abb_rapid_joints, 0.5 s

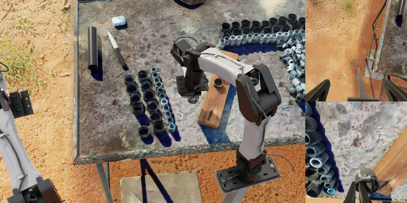R joints 18 100 75 -63 0 27, 304 -204 79, 3 2 -100, -16 -99 -2, 7. L joints 13 78 98 -83 6 10, 281 362 295, 46 1 -89, 3 -100 0, 92. Camera -361 130 1255, 50 -15 -86, -28 -96 0
T_ROB_R: MoveAbsJ [18.5,99.8,75.2,-62.6,0.4,27.5], vmax, fine, tool0;
T_ROB_R: g_MoveTo 6.6;
T_ROB_L: MoveAbsJ [13.1,77.6,98.4,-83.2,6.0,10.2], vmax, fine, tool0;
T_ROB_L: g_MoveTo 92.0;

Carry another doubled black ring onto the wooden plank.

T_ROB_R: MoveAbsJ [2.3,98.8,71.2,-60.5,0.4,11.3], vmax, fine, tool0;
T_ROB_R: g_MoveTo 0.8;
